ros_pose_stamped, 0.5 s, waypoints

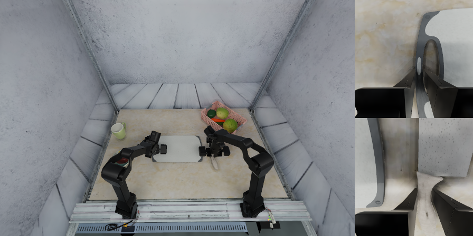R 304 -170 14, -1 0 -100, 0 -100 0, 19. L 360 227 16, 48 11 -87, 3 -99 -11, 10. Camera -128 57 902, 66 0 -76, -1 -100 -1
right_pose: {position: {x: 0.3042, y: -0.1704, z: 0.0145}, orientation: {x: 1.000, y: 0.002, z: -0.003, w: 0.002}}
right_gripper: {position: 0.0187}
left_pose: {position: {x: 0.3603, y: 0.2268, z: 0.0163}, orientation: {x: -0.967, y: -0.003, z: -0.247, w: 0.058}}
left_gripper: {position: 0.0096}

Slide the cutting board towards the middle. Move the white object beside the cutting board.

right_pose: {position: {x: 0.3043, y: -0.1702, z: 0.0143}, orientation: {x: 1.000, y: 0.001, z: -0.003, w: 0.002}}
right_gripper: {position: 0.0000}
left_pose: {position: {x: 0.3602, y: 0.2244, z: 0.0161}, orientation: {x: -0.966, y: -0.003, z: -0.251, w: 0.058}}
left_gripper: {position: 0.0000}
